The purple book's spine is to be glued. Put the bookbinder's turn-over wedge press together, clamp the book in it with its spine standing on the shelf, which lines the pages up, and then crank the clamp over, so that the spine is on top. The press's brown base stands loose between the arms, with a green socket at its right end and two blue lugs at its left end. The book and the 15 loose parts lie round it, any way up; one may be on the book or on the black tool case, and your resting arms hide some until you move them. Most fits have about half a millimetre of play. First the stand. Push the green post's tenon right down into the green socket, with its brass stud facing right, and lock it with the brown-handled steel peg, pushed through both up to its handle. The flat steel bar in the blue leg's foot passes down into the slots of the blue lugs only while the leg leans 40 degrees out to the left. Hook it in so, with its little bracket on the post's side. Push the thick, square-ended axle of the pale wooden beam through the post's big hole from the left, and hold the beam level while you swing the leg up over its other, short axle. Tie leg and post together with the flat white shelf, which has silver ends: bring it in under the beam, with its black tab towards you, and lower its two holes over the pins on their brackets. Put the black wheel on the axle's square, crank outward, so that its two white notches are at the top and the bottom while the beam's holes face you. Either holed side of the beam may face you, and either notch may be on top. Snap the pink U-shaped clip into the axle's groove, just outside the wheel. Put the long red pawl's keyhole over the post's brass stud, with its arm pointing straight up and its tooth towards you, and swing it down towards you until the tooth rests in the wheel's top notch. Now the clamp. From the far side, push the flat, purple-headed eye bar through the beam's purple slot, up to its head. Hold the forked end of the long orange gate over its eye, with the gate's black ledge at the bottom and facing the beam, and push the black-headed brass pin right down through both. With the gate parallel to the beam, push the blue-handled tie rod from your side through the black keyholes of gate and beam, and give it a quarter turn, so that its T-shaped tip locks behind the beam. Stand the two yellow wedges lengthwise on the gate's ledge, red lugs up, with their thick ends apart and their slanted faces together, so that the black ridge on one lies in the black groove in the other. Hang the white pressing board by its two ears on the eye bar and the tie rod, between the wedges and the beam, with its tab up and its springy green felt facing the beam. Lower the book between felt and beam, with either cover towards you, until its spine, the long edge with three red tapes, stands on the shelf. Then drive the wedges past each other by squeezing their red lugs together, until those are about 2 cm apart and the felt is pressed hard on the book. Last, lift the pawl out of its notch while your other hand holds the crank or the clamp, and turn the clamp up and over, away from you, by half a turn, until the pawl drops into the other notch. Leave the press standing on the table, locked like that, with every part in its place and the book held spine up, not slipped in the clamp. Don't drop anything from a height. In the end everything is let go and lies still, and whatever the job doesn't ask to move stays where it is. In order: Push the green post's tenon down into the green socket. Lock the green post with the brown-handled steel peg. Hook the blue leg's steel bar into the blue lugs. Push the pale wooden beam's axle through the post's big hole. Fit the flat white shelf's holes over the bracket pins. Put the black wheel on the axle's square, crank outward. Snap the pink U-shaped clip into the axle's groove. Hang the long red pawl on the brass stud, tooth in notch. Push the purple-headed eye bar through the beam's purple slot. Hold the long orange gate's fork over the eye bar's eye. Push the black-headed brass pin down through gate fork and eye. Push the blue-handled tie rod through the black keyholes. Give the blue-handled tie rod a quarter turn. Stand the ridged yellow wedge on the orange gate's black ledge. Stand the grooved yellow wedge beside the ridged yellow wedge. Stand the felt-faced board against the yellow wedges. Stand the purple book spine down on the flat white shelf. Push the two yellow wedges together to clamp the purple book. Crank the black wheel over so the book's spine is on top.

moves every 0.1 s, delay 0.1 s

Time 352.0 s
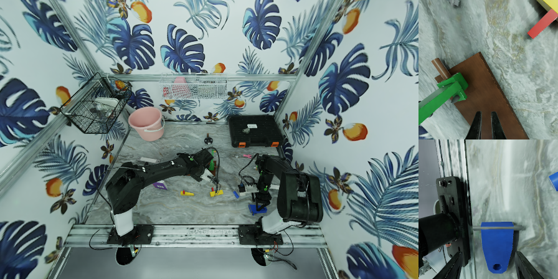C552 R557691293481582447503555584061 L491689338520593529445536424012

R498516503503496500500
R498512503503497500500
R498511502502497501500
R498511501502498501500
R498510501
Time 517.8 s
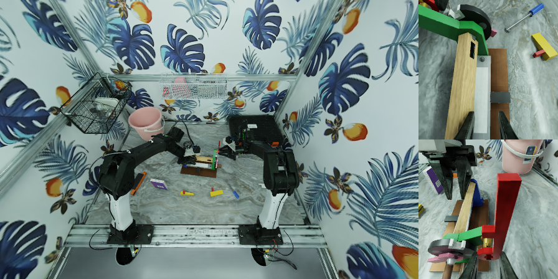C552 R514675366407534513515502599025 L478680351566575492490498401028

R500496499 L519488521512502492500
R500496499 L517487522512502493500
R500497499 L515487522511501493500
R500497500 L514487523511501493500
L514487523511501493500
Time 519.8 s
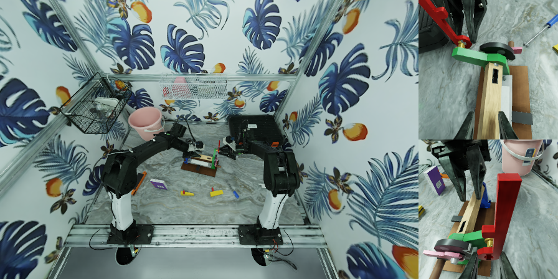C552 R514674366407534514515501599025 L486673362574567504487520403028

L490516480488499506500
R500500500 L500500500500500500500
L500500500500500500500
hold
L499501497
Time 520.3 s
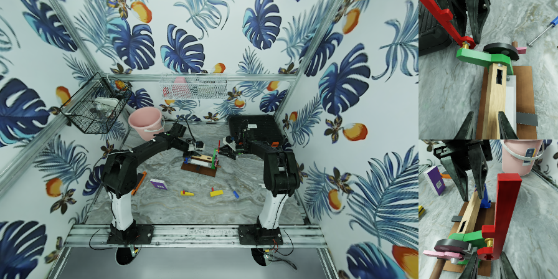C552 R514674366407534514515501599025 L486673362574567505488522403028

L498503496497500501500
L498502496
L499501498499500500500
L500500500
hold
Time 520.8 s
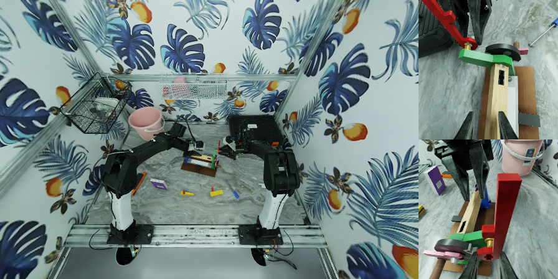C552 R514674366407534514515501599025 L486673363574566506488522403028

hold
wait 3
R502500500500502500490 L499501499498501501500
R504500500500505499490 L498502499497501502500
R506500500500507499490 L497504498495502505507
R508500500500508498490 L496506497492503507507
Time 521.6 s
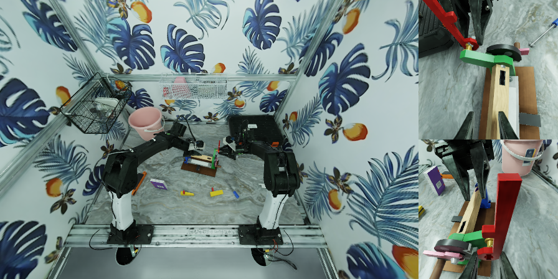C552 R514673366407533515516501599025 L487673363574567504487521403031

R510500503500509498490 L494508496490504509508
R511499507501510497490 L492510494489504510505
R511499509502509497490 L490513491488504511508
R511500510503508497490 L489513489487505512506
R510500510503507497490 L489513489487505512507
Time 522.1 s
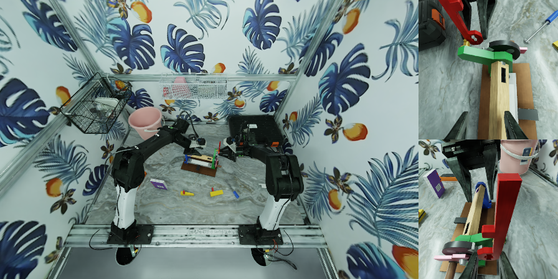C552 R514673364407533518520504598025 L487674364568574494480510402044

R510502508503506496490 L489513488487505512505
R510501508503506496490 L492514486489503510500
R510500508503506497490 L495515485491502508500
R508500507502505497490 L498515486493502505500
R506500506501503498490 L501513490495501504500
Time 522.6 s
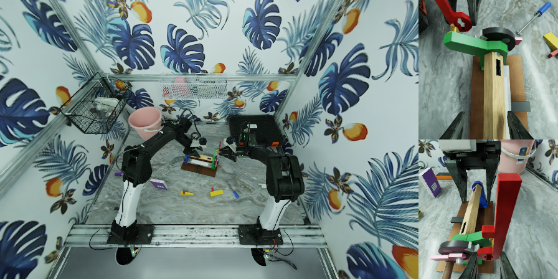C552 R515673365409535522524502597025 L485677363561578485477500403048

R504501504 L503513491496501503500
R502500502 L505512491497501502500
L506512492497501502500
L505513492497500502500
L503514492497500502500
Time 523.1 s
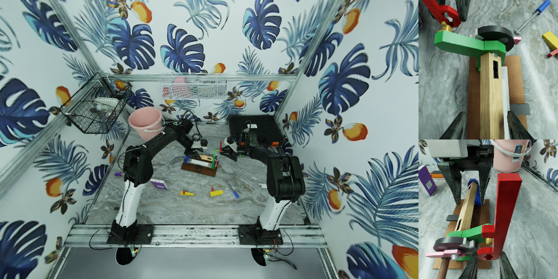C552 R517674366410536524526501597025 L487679363560578484476499403048

L502513493497500502500
L501511494497500502500
L500509494497500502500
L500509494497500502500
L500509493497500502500
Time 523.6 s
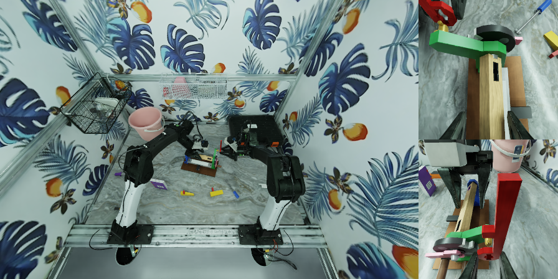C552 R517673366410536524526501597025 L487680362560578484476499403048

L500509493497500502500
L500509494497500502500
L500506496498499502500
L499503498
L499501499
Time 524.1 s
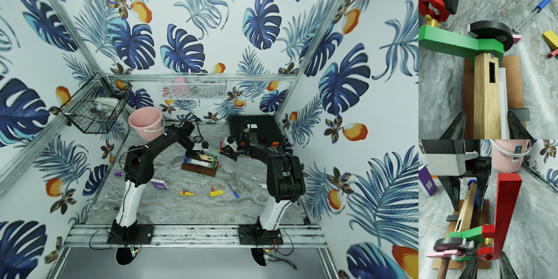C552 R517673366410536523525501597025 L487682361559579482476496403048

hold
L500498500
L500498500
L500498500
L500498500
L500498500
L500498500
L500497500
L500497501
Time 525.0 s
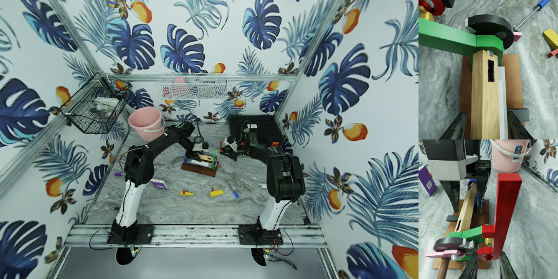C552 R517673366410536523525501597025 L487683360558579482476496403048

L500497501500500499490
L500497501500501499490
L500497501500501499482
L500497501500500499487
L501497501500500499493
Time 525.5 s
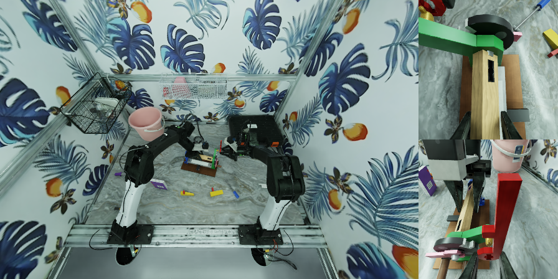C552 R517673366410536523525501597025 L487683361558579482476496403029

L501497501
L501497501
L501497501
L502497501501501499486
L502498501501501499486
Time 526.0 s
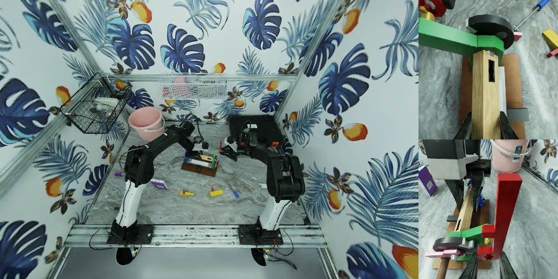C552 R517673366410536523525501597025 L487683360558579482476495403028

L502498501501501499487
L501498500
L501498500
L501498500
L501498500
L501498500
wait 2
L501498500504500498490
L501498501509500497490
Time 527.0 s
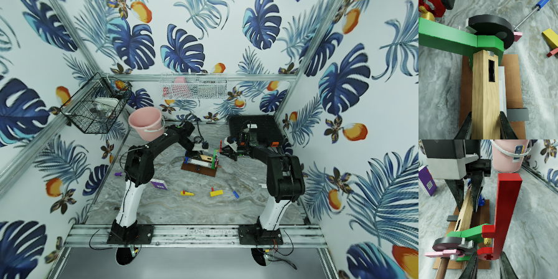C552 R517673366410536523525501597025 L487683361558579482476496403028

L501498501515500496490
L500497501519499495490
L501497502521499495490
L502497503522499495490
L503497504522499495490
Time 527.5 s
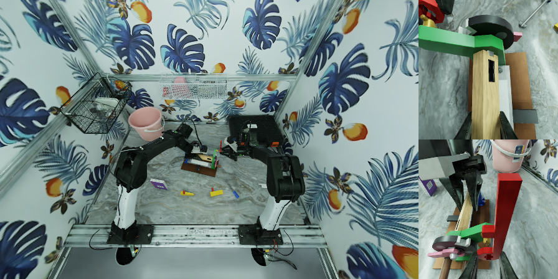C552 R517673366410536523525501597025 L487683361563578498476517404028

L502497503522499495490
L502497502523499495490
L502497502523499495490
L502497502523499495490
L502497502523499495490
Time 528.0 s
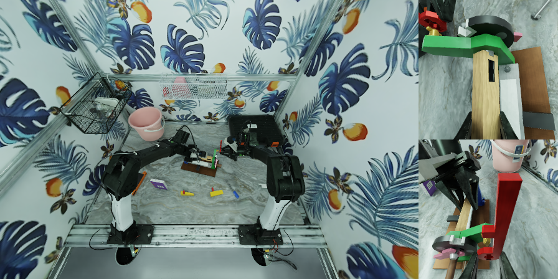C552 R517673366410536523525501597025 L487682361568571518478543412028

L501497502523499495490
L501497501523499495490
L501497501524499495490
L501497501524498495490
L501497501524498495490
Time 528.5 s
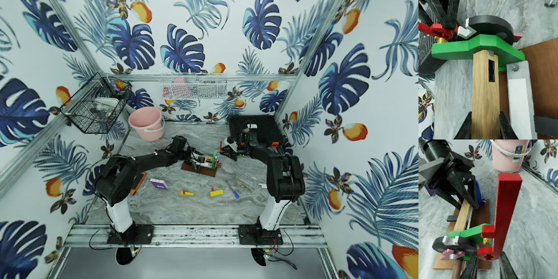C552 R517673366410536523525501597025 L487682362573559535482566427028

L500497500524498494490
L500498500517498496490
L499498500511498498490
L499499499506498499490
L499499499505498499490
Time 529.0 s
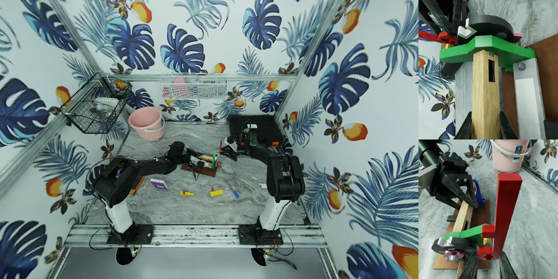C552 R517673366410536523525501597025 L488681362575549544484578439028

L499499499504498499490
L499499499504498499490
L499499499503498500490
hold
hold
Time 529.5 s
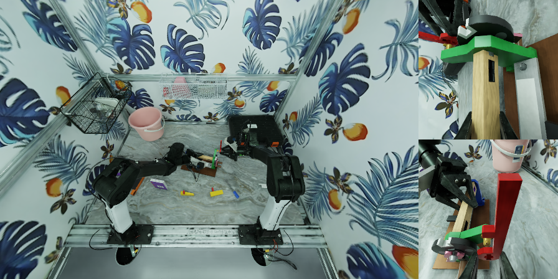C552 R517673366410536523525501597025 L488681362575547546486580442028

hold
hold
hold
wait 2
R497501500501500502490 L499500499498500500490
R495501500502500504490 L500500499496500501490
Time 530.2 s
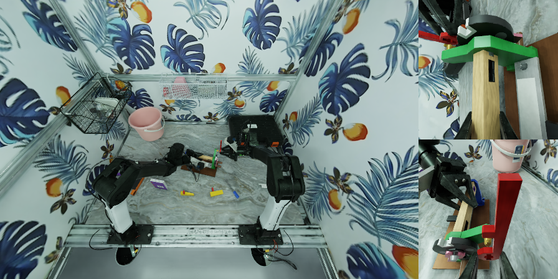C552 R517673366410536523525500597025 L488681362575547547486580442028

R495502499501500503490 L500500500492500502490
R496504496 L500500501488501503490
R498504496 L500501501484501504490
R498505495 L500501501482502504490
R498505494 L500501500486502502490
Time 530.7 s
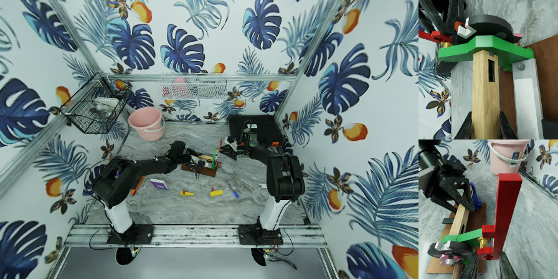C552 R516672368409533525526498597025 L487682362572556541484571431028

R498506494 L500501500492502501490
R498505495 L502500501496502500490
R498502497 L502500502498502499490
R498501498 L501500502498502499490
R498500499 L501500503
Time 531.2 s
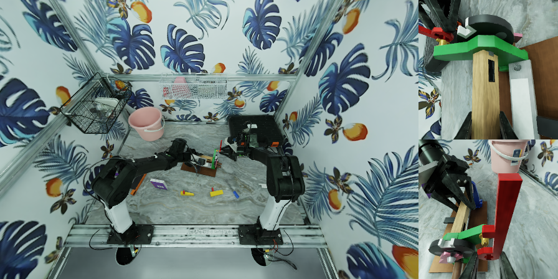C552 R516673367409533525526500597025 L487682361571560538483566427028

L502500502
L503500502
L503500502
L503500502
L502500501
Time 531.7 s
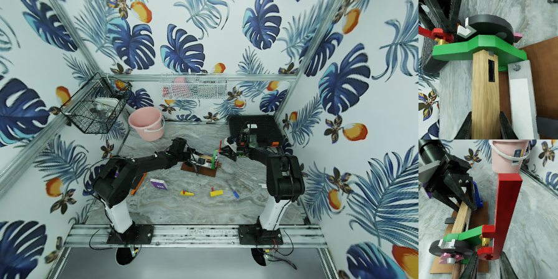C552 R516674366409533524526500597025 L487682362572560535482565426028

L502500501
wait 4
R499500499501499500490
R499499498
R499499498
hold
hold
hold
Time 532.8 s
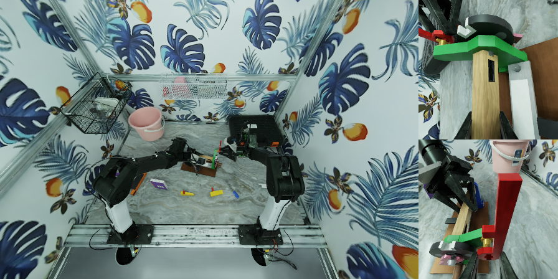C552 R515673366409533524525501597025 L488682362572559535482566427028

R499500499502499500490
hold
hold
R499500500
hold
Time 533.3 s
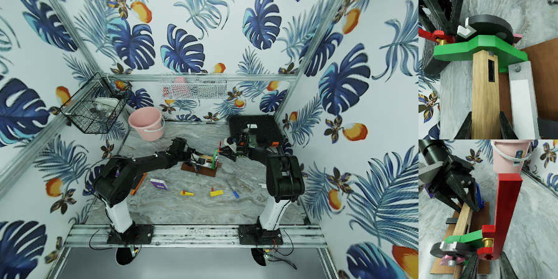C552 R515674366408532523525500597025 L488682362572559535482566427028

hold
hold
hold
hold
R499500500
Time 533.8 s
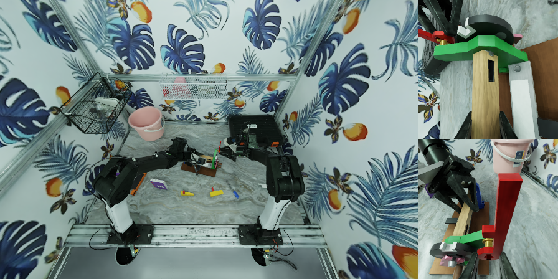C552 R515673366408532524524499597025 L488682362572559535482566427028

hold
R498500500
hold
R498500501
R498500501
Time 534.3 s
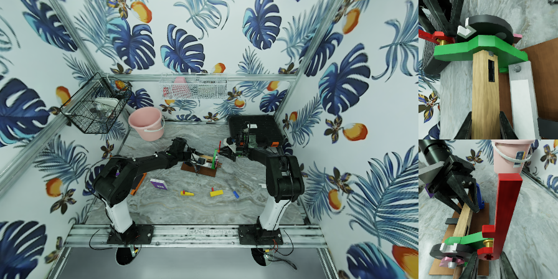C552 R515673366408532523524498597025 L488682362572559535482566427028

R497500501
R496500501
R495500502
R495500501
R496500501
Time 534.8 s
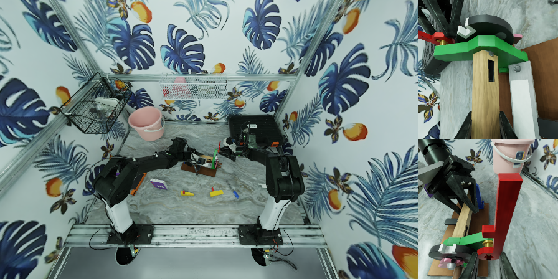C552 R514673366408532524524498597025 L488682362572559535482566427028

R496500501
R497500501
R497500500
R498500500
hold
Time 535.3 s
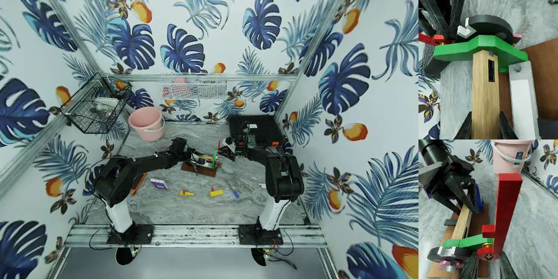C552 R513673366408532524525498597025 L488682362573559535482566427028

hold
hold
R498500500
R497500501
R496500501
R496500501
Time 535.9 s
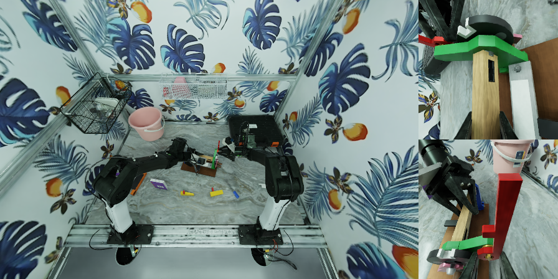C552 R513673366408532524525498597025 L488682362573559535482566427028

R497500501
hold
hold
hold
R498500501500500501490
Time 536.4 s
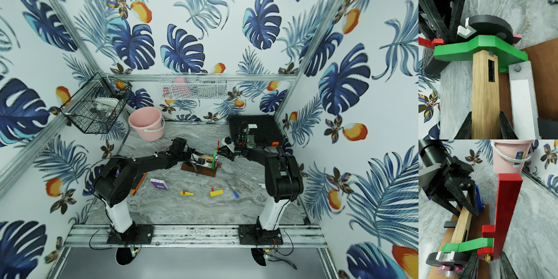C552 R512673367408532524525499597025 L488682362573559535482566427028

R497500501500499501490
R498499501504499500490
R498499501507499499490
R499499500511499498490
R499499500514499498490
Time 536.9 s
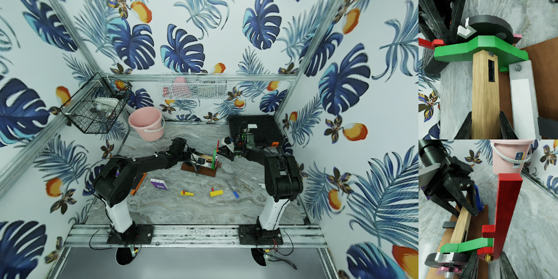C552 R512674367408531524525496597025 L487682362572559536482566427028

R499499500517500496490
R500498499518500495490
R500498499520501494490
R500498499522501493490
R501498499525501493490
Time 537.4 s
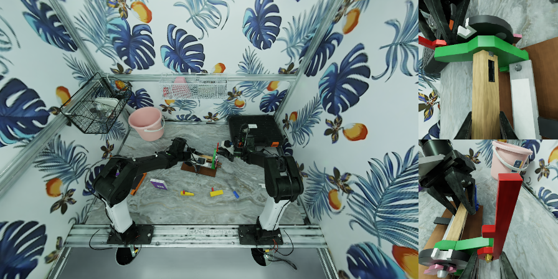C552 R512674367409529530524476594025 L487682362572559536482566427028

R501498499526501492490
R501498499527502492490
R501498499527502492490
R502499499528502492490
R502499499528502492490
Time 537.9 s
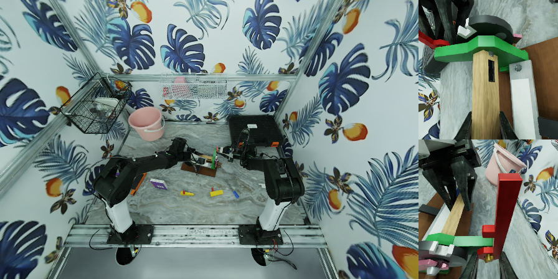C552 R512673367412524540522446581025 L487682362572559536482566427028

R502499499528502492490
R502499499528501492490
R502499500528501492490
R501499500528501492490
R501499500528501492490
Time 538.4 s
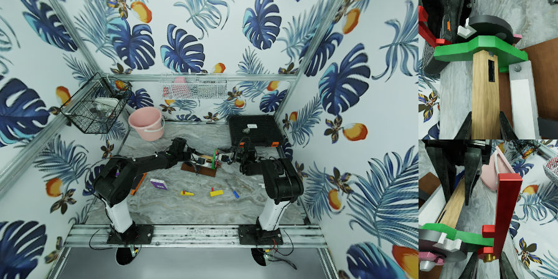C552 R512673367414517548517421559025 L488682362573559535482566427028

R501499500529501492490
R501499500529501493490
R502499500529502493490
R502499500526502493490
R502499500523502494490
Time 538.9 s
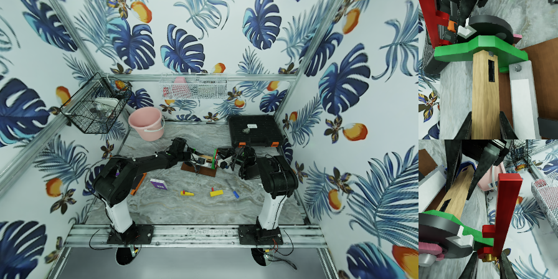C552 R512673367415507552511405531025 L488682362572559535482566427028

R502499500518502495490
R502499500515502496490
R502499499512502496490
R502499500511502497490
R502499500510502497490
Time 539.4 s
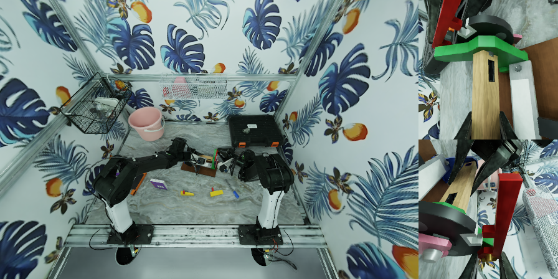C552 R512673367415502553507401515025 L488682362572559535482566427028

R502499500510502497490
R502499500509502497490
R502499500509502497490
R502499500510502497490
R502499500510502498490
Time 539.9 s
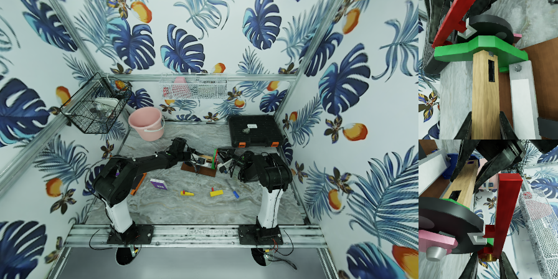C552 R512673367415500553504400507025 L488682362572559535482566427028

R502499500508502498490
R502499500506502499490
R502499500504502499490
R502499500503502499490
R502499500503502499490
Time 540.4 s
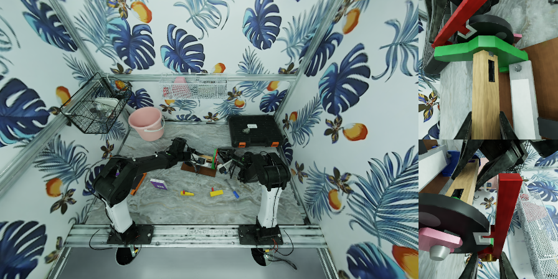C552 R512672367416498554503400501025 L488682362572559535482566427028

R501500500
hold
hold
hold
hold
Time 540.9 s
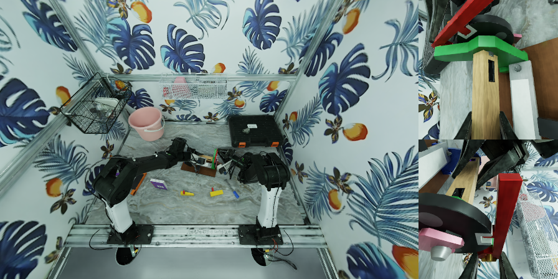C552 R512672366416497555503400499025 L488682362572559535482566427028

hold
R501500500499500500519
R501500500499500500519
R501500500499500500517
R502500502
R503500503
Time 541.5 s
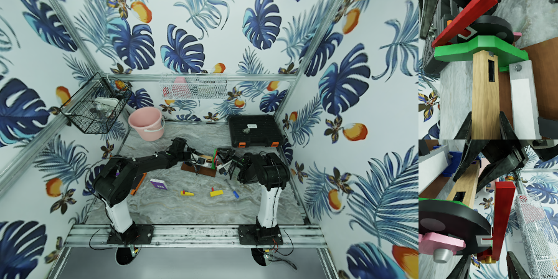C552 R512672366416497554503400499042 L487682362572559536482566427028

R503500503
R503500503
R503500503
R502500502
R501499502
hold
R501498501
R501497501
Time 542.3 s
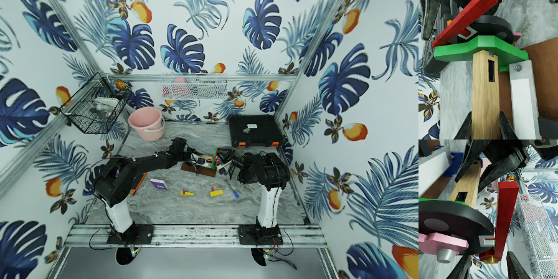C552 R512673366416498554502400501042 L487682362572559536482566427028

R501497501
R500497501
R500497501
R500497501
R501497501
R501497501
R500498501
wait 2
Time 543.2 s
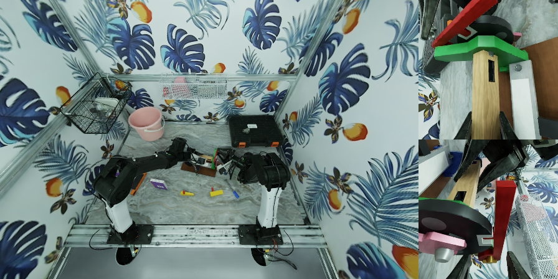C552 R512673366416498554502400500042 L487682362572559536482566427028

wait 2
R503500499
R506500497
R508501495
R509501493
R509502489
R510503486
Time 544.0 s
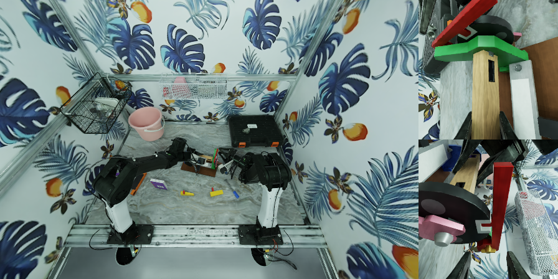C552 R515673366417498556502400500042 L487682362572559536482566427028

R515502482499498499500
R520502478
R514501482500497499500 L500498500
R505502487500496499500 L500497500
R497502491500496499500 L498497495500497500490
